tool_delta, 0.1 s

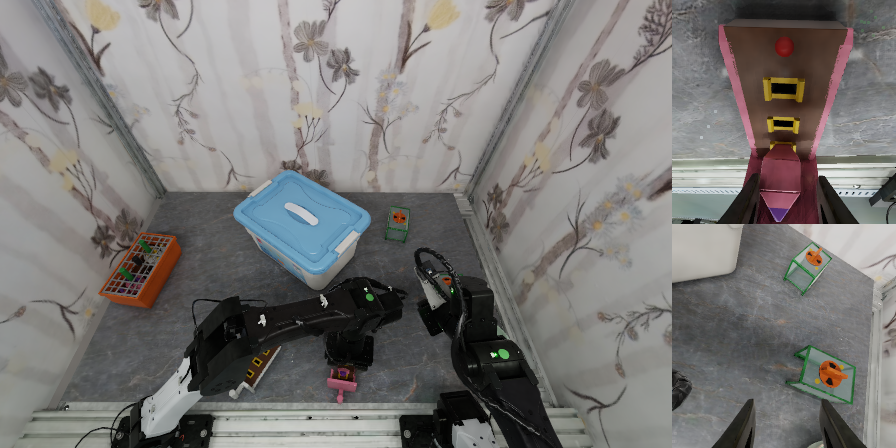R 223 632 308, -6 64 76, 88 -33 34, 45. L 28 743 177, -7 95 -30, 99 2 -14, 42. Camera 803, 0 77 63, 100 -1 0

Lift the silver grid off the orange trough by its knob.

R500500500500500500499 L492496459499501500499
